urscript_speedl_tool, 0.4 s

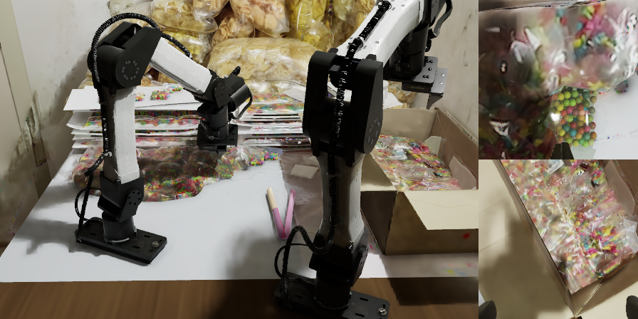R 319 324 847, 21 88 43, 91 -2 -41, 94. L -53 574 1088, 1 90 43, 100 0 -3, 0. Camera 642, 0 48 88, 100 0 0

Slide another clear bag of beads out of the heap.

speedl(in_tool([0.000, 0.000, 0.000, 0.00, 0.00, 0.00]), a=5) # right
rq_move(0) # right
speedl(in_tool([0.000, 0.000, 0.002, 0.00, 0.00, 0.00]), a=5) # left
rq_move(255) # left
